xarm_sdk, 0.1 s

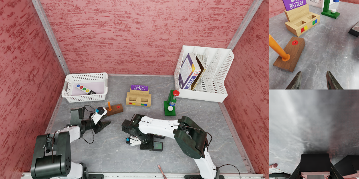R 181 -39 24, -2 -36 -93, 100 -8 1, 44. L 307 217 79, 51 -74 -45, -82 -57 0, 45. Camera -128 71 884, 64 -2 -77, 0 -100 2
right.set_servo_cartesian([180.6, -39.2, 24.0, 179.7, 21.4, 85.2])
right.set_gripper_position(397)
left.set_servo_cartesian([307.5, 216.7, 79.5, -179.8, -63.3, -55.7])
left.set_gripper_position(406)

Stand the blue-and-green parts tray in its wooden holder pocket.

right.set_servo_cartesian([198.6, -36.2, 86.3, 175.8, 10.4, 81.0])
right.set_gripper_position(0)
left.set_servo_cartesian([307.5, 216.7, 79.5, -179.7, -63.3, -55.8])
left.set_gripper_position(411)
